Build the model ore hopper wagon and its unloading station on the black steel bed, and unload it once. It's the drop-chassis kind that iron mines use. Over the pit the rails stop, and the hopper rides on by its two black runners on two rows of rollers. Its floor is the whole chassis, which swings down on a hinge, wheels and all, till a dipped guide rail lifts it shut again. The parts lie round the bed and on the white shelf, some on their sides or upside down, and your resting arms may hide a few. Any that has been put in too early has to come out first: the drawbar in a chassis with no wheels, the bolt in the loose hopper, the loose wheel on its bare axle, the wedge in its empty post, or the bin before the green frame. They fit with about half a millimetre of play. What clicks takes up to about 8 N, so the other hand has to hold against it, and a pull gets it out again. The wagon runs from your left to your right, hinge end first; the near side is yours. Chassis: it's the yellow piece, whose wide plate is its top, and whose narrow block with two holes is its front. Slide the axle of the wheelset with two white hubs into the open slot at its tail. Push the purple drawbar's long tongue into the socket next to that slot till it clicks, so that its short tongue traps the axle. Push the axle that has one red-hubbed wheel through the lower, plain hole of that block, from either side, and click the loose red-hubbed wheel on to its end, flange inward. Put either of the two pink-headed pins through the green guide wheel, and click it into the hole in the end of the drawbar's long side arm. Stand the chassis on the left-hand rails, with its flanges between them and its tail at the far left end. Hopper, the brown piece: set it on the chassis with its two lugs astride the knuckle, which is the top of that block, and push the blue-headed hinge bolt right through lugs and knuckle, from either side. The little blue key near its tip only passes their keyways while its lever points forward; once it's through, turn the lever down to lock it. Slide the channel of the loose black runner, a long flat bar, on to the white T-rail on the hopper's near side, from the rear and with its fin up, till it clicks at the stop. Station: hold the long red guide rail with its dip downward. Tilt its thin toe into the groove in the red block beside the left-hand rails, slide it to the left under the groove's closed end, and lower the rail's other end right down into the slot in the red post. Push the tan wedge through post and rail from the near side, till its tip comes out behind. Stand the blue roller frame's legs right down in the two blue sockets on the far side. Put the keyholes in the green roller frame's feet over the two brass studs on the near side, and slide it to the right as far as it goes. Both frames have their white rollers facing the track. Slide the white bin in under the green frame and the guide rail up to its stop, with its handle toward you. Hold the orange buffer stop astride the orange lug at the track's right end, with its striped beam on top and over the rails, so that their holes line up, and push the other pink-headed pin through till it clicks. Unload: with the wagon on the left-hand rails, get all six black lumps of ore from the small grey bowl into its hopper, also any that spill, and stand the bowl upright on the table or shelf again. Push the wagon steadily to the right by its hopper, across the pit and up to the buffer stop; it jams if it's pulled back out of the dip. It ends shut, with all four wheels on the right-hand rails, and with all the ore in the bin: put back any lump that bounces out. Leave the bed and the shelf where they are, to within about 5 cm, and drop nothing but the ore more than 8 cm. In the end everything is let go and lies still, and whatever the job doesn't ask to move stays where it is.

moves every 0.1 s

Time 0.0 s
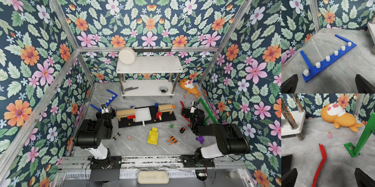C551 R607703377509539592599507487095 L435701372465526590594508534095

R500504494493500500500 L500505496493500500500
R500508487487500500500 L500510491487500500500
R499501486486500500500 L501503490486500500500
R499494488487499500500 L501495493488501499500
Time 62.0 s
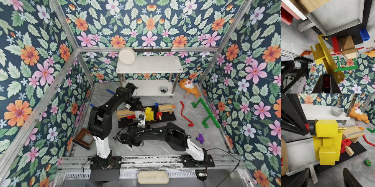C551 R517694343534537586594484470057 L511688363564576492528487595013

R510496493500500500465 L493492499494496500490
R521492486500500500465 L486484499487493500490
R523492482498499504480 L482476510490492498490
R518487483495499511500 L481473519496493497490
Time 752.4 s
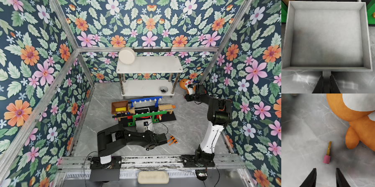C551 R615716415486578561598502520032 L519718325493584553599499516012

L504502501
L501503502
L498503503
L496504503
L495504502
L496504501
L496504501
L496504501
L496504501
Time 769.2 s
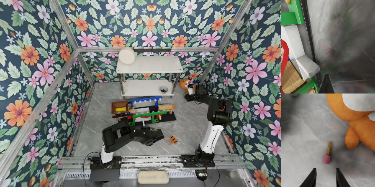C551 R615716415486578561598502520033 L514724338485572568507570429000

L510492495501500493500
L508491497501499494500
L507492498500499494500
L506491500500498494500
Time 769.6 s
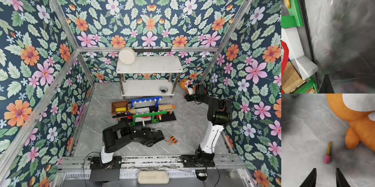C551 R615716415486578561598502520033 L515724337486572568506570429000

L505491500500498494500
L506491500500498494500
L506492500500499495500
L506493500500499496500
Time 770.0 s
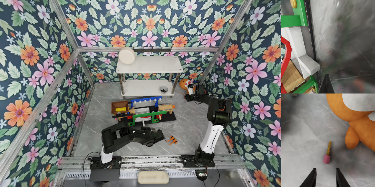C551 R615716415486578561598502520033 L515723337487572569509570429000

L505496500
L504498500
L504498500
L504498501
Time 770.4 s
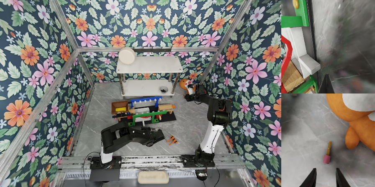C551 R615716415486578561598502520033 L515722337487572568511569429000

L503498501
L502499501
hold
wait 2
R500501499500507499500 L492499489497499503500
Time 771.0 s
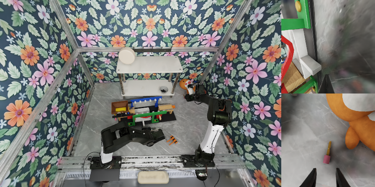C551 R615716415487578561598502519033 L516722337488572568511569429000

R500501499499514498500 L483497478493498506500
R497502497499518498500 L495490472488496501500
R493499497499518498500 L509483472485493494500
R495495498501513499500 L512487480487493493500
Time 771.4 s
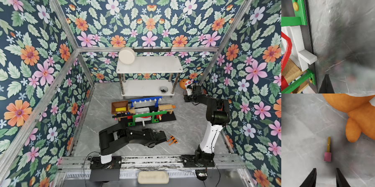C551 R613719413495581559600501506033 L518717331489578561515562423000

R500490500502510499500 L515486481487493491500
R504489501503507499500 L514487479486493491500
R504489502503504499500 L513488481488494492500
R503490502503503499500 L520485480488494489500
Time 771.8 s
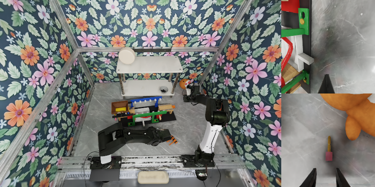C551 R613719413499581559600501502033 L526712326495585552526551418000

R502490502503502499500 L524486479487493488500
R501491502503502499500 L520490482488494490500
R501494501 L525493480487494488540
R501498500 L528498478485493487540
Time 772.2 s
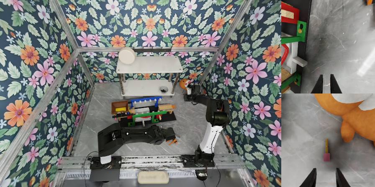C551 R614716414501579561600500499033 L534706321505590543537538416026

L523500481487495490537
L529504480486494489514
L531511478485494489507
L528514481487495491500
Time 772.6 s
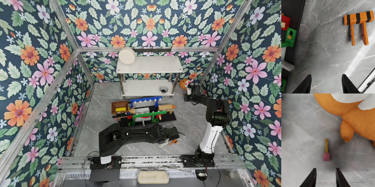C551 R614716414501579561600500499033 L543704316515593533546522414051

L528518481487496491500
L528519484488496491500
L529518485489496490500
L527517486490497491500
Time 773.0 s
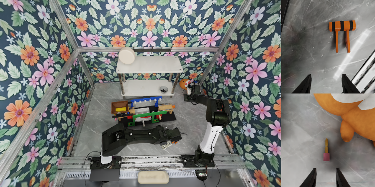C551 R614717414501579561600500499033 L549706312522594524552509415051

L522514490493498493500
L519514493495499495500
L517514496497499496500
L517514498498499496500
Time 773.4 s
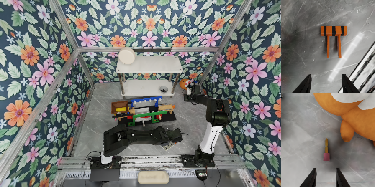C551 R614717414501579561600500499033 L553708310527594521554503416051

L517514499499500496500
L516513499499500497500
L516514499500500497500
L514513499
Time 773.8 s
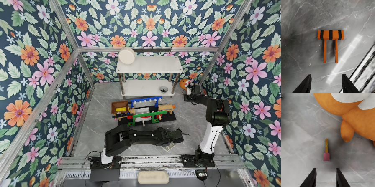C551 R614717414501579561600500499033 L556710310529593521554502416051

L511511499
L509510500
L508509501
L507509501
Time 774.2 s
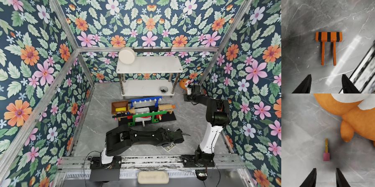C551 R614717414501579561600500499033 L557710310530593521555501416051

L506510501
L504509500
L503505500
L502502500
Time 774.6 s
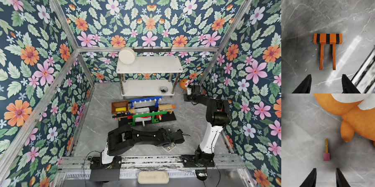C551 R614717414501579561600500499033 L558712310530593521555501416051

hold
hold
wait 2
R500506505
R500511510
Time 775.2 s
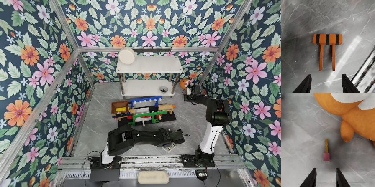C551 R614716414501579561600500499033 L558712310531593521555501416051

R500512511
R500516513
R500515513
R500512514
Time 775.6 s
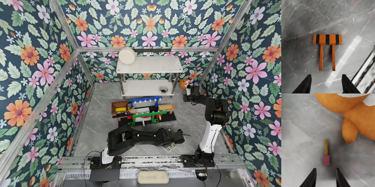C551 R614720415501580560600500499033 L558712310531593521555501416051

R500510514
R500508512
R500509512
R500510512
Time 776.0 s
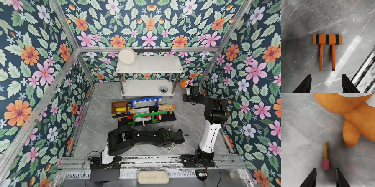C551 R614722417501579561600500499033 L558712310531593521555501416051

R500511513
R499510511
R499507509
R499505508
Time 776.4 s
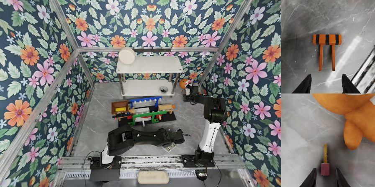C551 R614723418501579561600500499033 L559712310531593521555501416051

R499504508
R499505507
R499505507
R499505505
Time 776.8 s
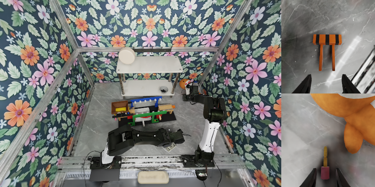C551 R614724420501579561600500499033 L559712310531593521555501416051

R499504503
hold
hold
hold
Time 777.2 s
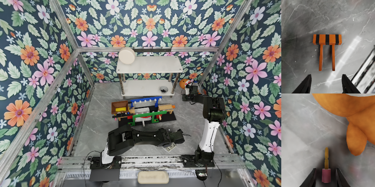C551 R614724420501579561600500499033 L558712310531593521555501416051

hold
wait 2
R500500499500500500467
R500500500500500500467
R500500500500500500487
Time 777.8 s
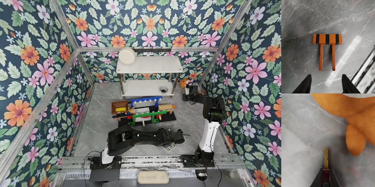C551 R614724420501579561600499499012 L558712310531593521555501416051

R500500499500500500489
R500500500500500500489
R500500500500500500489
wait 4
L507504503500500497500
L513508506500501495500
L515509507500501494500
L512511507500500496500
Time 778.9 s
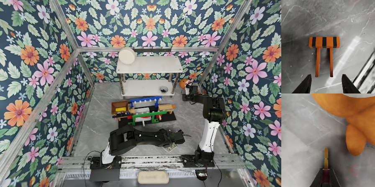C551 R614724420501579561600499499012 L561715310532592520553500415051

L508510506
L505510507
L503509507500499499500
L501509507
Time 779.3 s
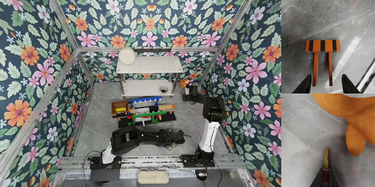C551 R614724420501579561600499499012 L562718310533592520553500415051

L499510506500499501500
L499510506
L499509505
L500505505
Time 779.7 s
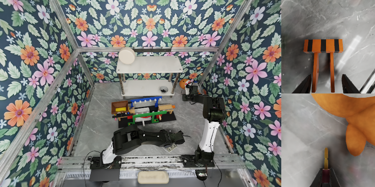C551 R614724420501579561600499499012 L562721311531593520553500415051

L500503505
L499503505
L498503505
L498503504
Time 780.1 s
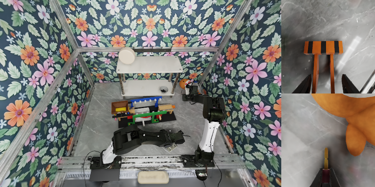C551 R614724420501579561600499499012 L562720311532593520553500415051

L497503503
L497504501
L496504500
L497503500
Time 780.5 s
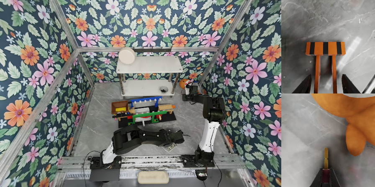C551 R614724420501579561600499499012 L562721312532592520554500416051

L498501500
hold
hold
hold
L500500500500500501463
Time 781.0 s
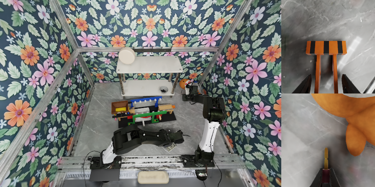C551 R614724420501579561600499499012 L562721312532593520554500416043

L500500500500500501463
L500500500500500501480
L500499500500499501485
L500499500500500501485
L500499500500500501485
R497487498500499503490 L505484500499499496490
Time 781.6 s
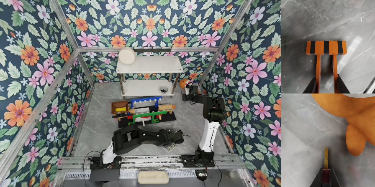C551 R614724420501579561600500499012 L561721312532593520554500416030

R494474497500498507490 L510468500499499492490
R488464487505496512490 L510465502499499485490
R484455478510495517490 L510462505499498478490
R486458480510496514490 L510465505500498479490
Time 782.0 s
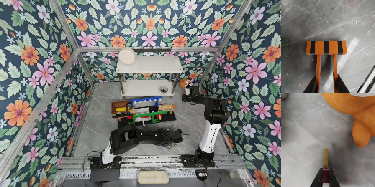C551 R610720415492578562600509502012 L561718312537591519554496416030

R488458480512496515490 L511468506500497476490
R486461479514495517490 L516469506500497474490
R487470476511495515490 L513472505500498476490
R486467474512495516490 L513470506501498477490
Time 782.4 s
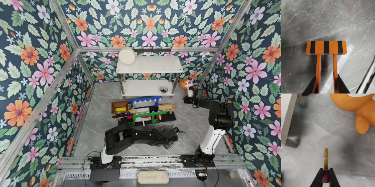C551 R607713408480571567597523505012 L560716314548585520555488417030

R485463473513495517490 L513468505501498478490
R485466471511495516490 L510470504501498480490
R485467468510495517490 L508471504500498481490
R485469467510495517490 L507472504500498481490
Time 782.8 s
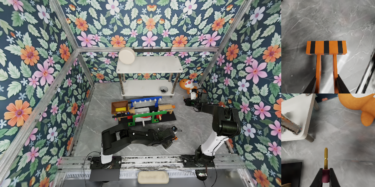C551 R604707398469563571593536509012 L560715315556580521555483418030

R485474463508495517490 L507473504500498481490
R483478460506495517490 L507472503501498481490
R481480460504496517490 L508471503501498481490
R481484460503496517490 L508470503501498481490
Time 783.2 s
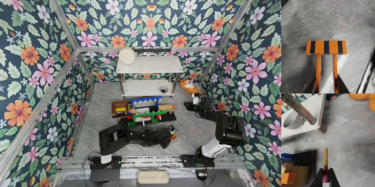C551 R600704386459556572586550511012 L558715315561576522555478419030

R476488461500496516490 L507471504501498481490
R473493462498496516490 L505471505501498481490
R473495466497496514490 L505472504500499482490
R468498468496496514490 L505473504500499482490
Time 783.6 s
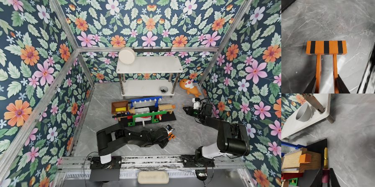C551 R595703375451552570578562509012 L556714316566572523555474421030

R462500470496495514490 L505473503501499482490
R466500476496495511490 L505474502501499483490
R468500479497495509490 L505473502501499483490
R469500482498494508490 L506471503501499482490
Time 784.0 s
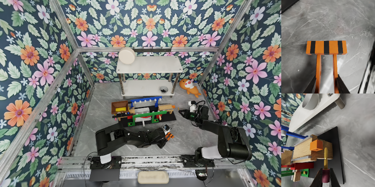C551 R584705369443551565572569508012 L554715317569568523555470422030

R473503489498494506490 L506470504501499481490
R481505499497495503490 L506470504502499481490
R491502503499497502490 L506469503502499481490
R496499503 L506468503502499480490
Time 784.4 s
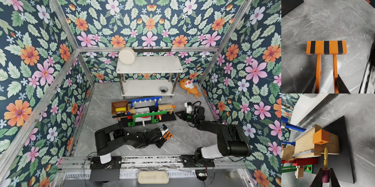C551 R579708367439553559569572507012 L552715317573564524554466423030

R498494503 L506467503502499480490
R498493503503499500490 L506467504502499480490
R499493503503499500490 L507467503502500480490
R499493502503499500490 L506467503502500480490
